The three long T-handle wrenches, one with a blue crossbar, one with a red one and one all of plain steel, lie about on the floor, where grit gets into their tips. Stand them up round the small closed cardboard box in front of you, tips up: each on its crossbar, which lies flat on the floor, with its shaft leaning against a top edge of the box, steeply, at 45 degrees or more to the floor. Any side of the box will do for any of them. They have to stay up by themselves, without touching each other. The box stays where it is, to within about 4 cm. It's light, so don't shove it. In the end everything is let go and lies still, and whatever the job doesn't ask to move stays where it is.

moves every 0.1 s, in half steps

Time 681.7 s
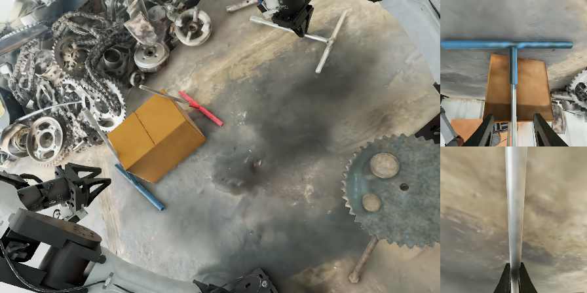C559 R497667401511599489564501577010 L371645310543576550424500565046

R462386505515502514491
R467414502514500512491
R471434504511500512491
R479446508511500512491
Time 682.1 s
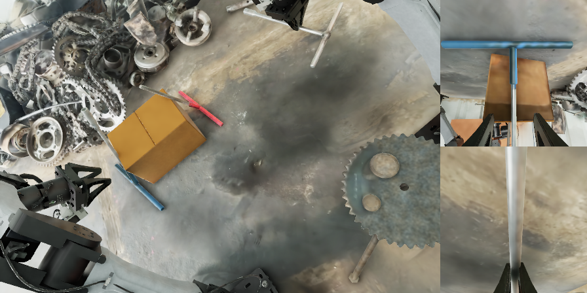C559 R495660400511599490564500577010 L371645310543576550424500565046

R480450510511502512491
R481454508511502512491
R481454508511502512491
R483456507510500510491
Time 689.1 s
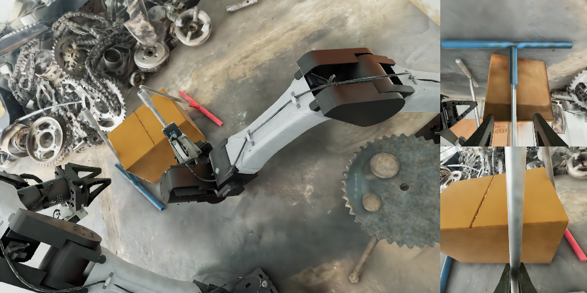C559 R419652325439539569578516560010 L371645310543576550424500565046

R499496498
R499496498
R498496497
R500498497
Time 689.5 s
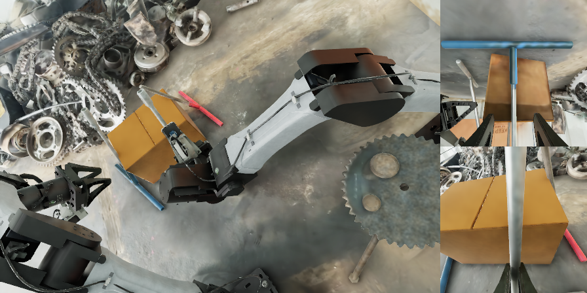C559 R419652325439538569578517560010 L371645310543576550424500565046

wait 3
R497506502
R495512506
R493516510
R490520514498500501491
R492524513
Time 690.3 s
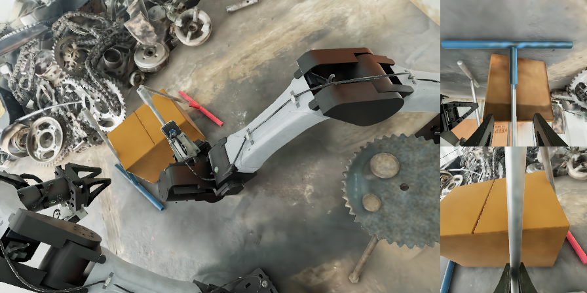C559 R418652325438537569578519559010 L371645310543576550424500565046

R494530512
R495532506
R495530503
R498528504
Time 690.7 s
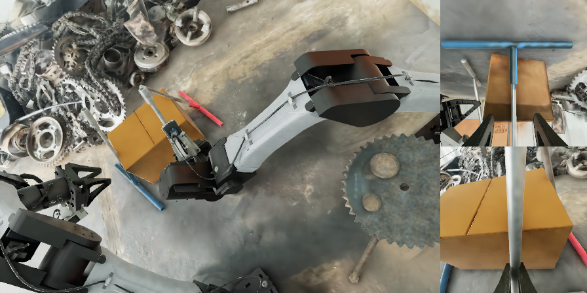C559 R417653326439537570579520559010 L371645310543576550424500565046

R498524504
R500522503
R500522503
R500522503
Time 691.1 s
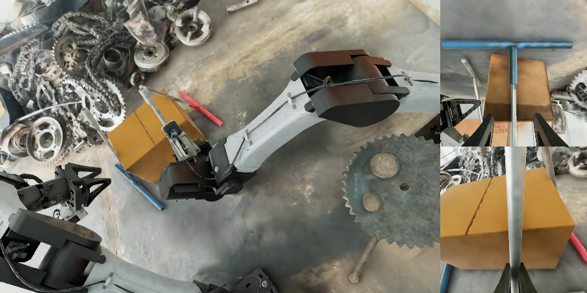C559 R417654326438537569578520559010 L371645310543576550424500565046

R500522503
R501518502
R503514500
R503514500
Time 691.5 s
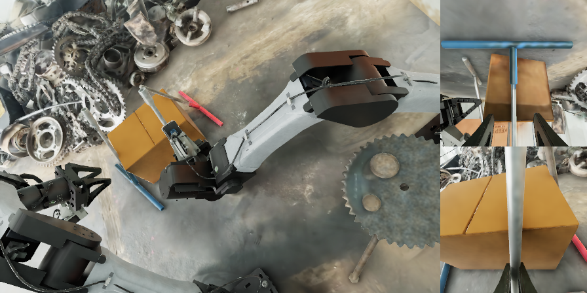C559 R417654327438537569578520559010 L371645310543576550424500565046

R503514500
R504514502
R504514502
R504514502
R504514502
R504512502
R504512502
R503512500499500498519
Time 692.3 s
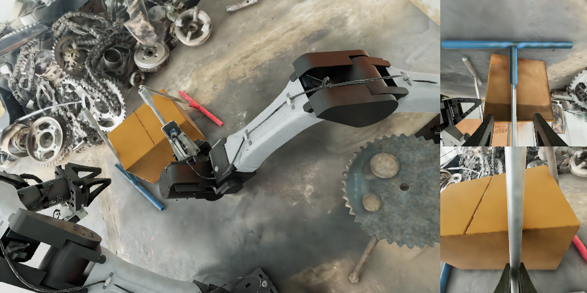C559 R417654327438537569578520560012 L371645310543576550424500565046

R504512502499500498519
R503510500499500498514
R499502496
R497498492
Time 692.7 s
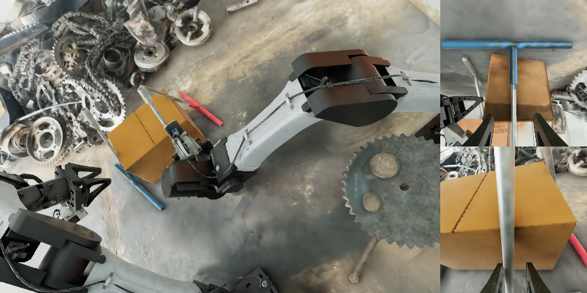C559 R417656328439538570579518559027 L371645310543576550424500565046

R497498492
R513492476498498501519
R526486464498498501519
R529482465498500501509
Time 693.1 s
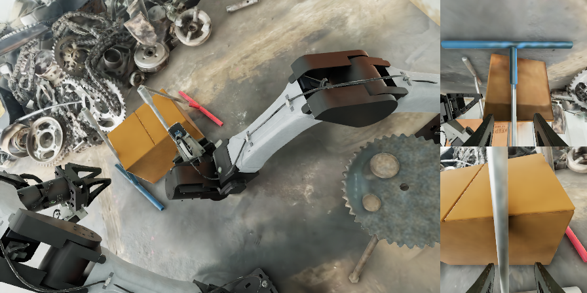C559 R419659327440540569579515560045 L371645310543576550424500565046

R527462459499500506500
R523444464498502511500
R523438471499504513500
R520430476499504516500
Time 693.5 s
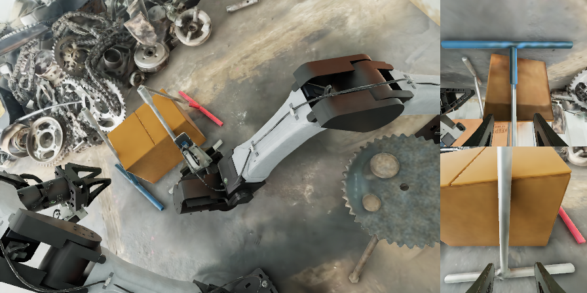C559 R423661321440542569579513561046 L371645310543576550424500565046

R518428480499504516500
R517432483498504514500
R517434483498504514500
R516436481499502513500
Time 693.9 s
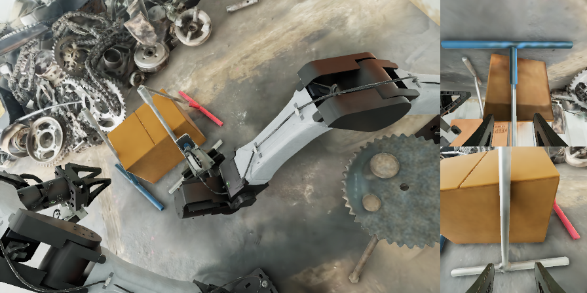C559 R425659320440541569579514560046 L371645310543576550424500565046

R516438481499502513500
R511440485499502513500
R510440490499504513500
R507442493499504513500
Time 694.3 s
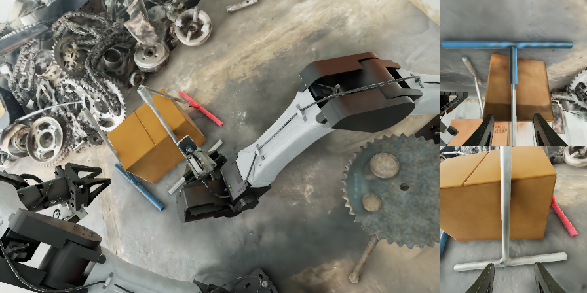C559 R426659318440541569579514560046 L371645310543576550424500565046

R505440494499502513500
R504440492499502513500
R504440492499502513500
R503448493498502511500
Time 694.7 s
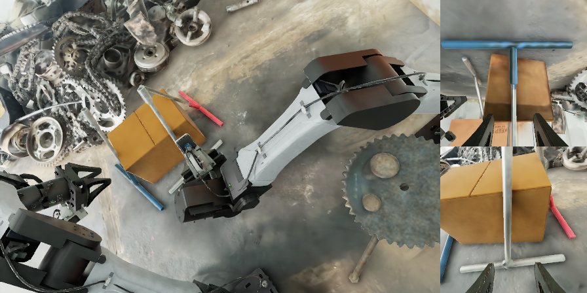C559 R426654318439539569578517560046 L371645310543576550424500565046

R502468496500502507500
R502490499
hold
hold
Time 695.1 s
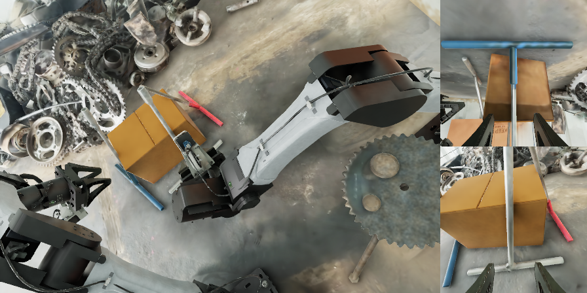C559 R426651317439538570579519559046 L371645310543576550424500565046

R499504498
R499504498
hold
hold
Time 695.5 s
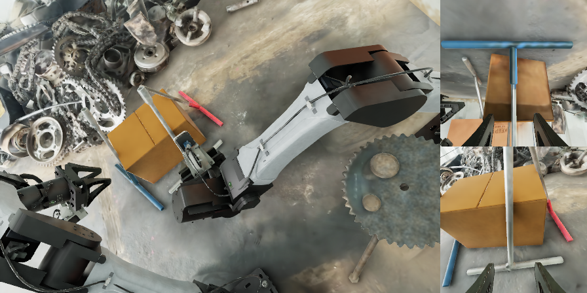C559 R426651317439538570579518559046 L371645310543576550424500565046

hold
hold
hold
hold
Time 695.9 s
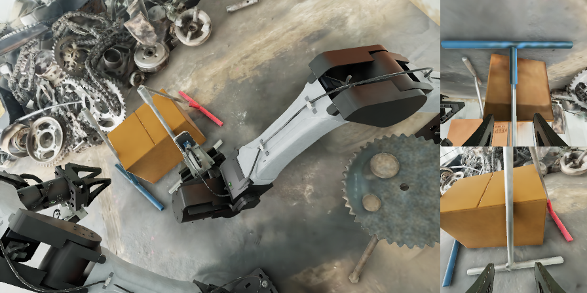C559 R426651317439538570579518559046 L371645310543576550424500565046

hold
hold
hold
hold
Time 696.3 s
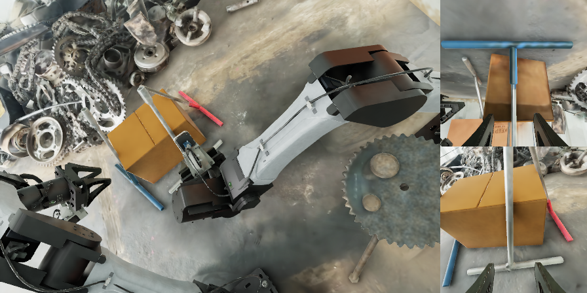C559 R426651317439538570579518559046 L371645310543576550424500565046

done
